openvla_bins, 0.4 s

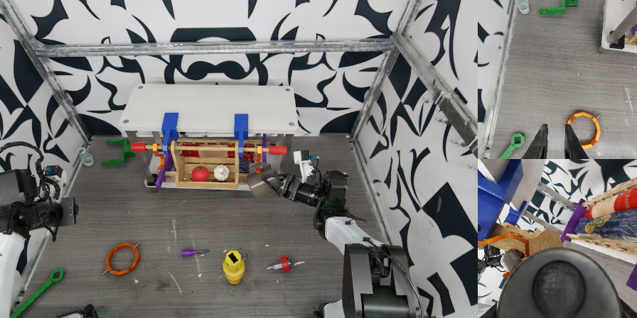R 88 61 811, -88 -30 36, 30 20 93, 81. L -447 134 754, -6 8 100, 99 -8 6, 18. Camera 889, -1 -63 -77

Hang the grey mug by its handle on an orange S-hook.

126 128 134 138 128 127 111 128 128 128 128 128 128 50
